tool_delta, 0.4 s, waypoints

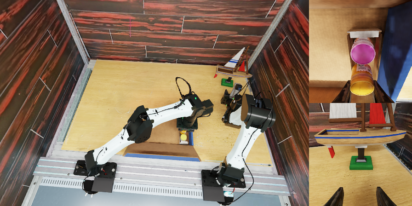R 470 812 615, 24 21 95, 97 1 -25, 49. L 164 822 369, -4 100 -2, 100 4 -8, 31. Camera 883, 1 84 55, 100 -1 0

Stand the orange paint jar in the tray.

R500500500500500500499 L500503518497501500488
